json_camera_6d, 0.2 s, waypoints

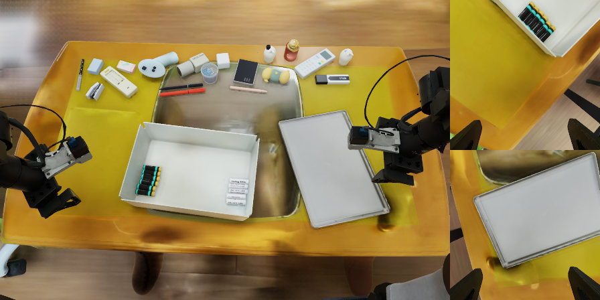R 331 22 704, -26 36 89, 13 -90 41, 91. L -341 75 689, 23 27 93, 59 73 -35, 92. Camera 818, 0 -44 -90
{"right": {"position": [0.331, 0.022, 0.704], "rotation": [-0.956, -0.224, -0.192, 0.130, -0.904, 0.407], "gripper": 0.091}, "left": {"position": [-0.341, 0.075, 0.689], "rotation": [0.774, -0.633, -0.014, 0.588, 0.727, -0.354], "gripper": 0.092}}

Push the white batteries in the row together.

{"right": {"position": [0.338, 0.033, 0.703], "rotation": [-0.954, -0.201, -0.223, 0.094, -0.906, 0.412], "gripper": 0.092}, "left": {"position": [-0.341, 0.075, 0.689], "rotation": [0.775, -0.631, -0.014, 0.587, 0.728, -0.354], "gripper": 0.092}}
